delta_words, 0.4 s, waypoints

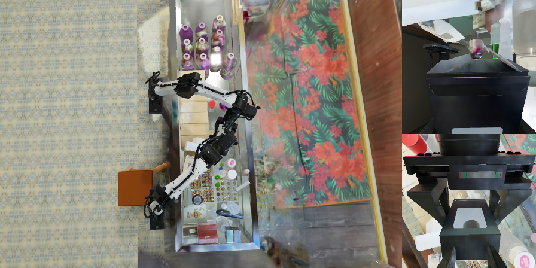R 94 1231 176, 19 90 40, 91 0 -42, 31. L 102 1288 197, -36 46 -81, 91 0 -41, 59. Camera 1454, 0 99 16, 100 0 0

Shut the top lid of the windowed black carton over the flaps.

R left 1 down 2 away 2 tipaway 1 close 1 L right 0 tipaway 0 close 2
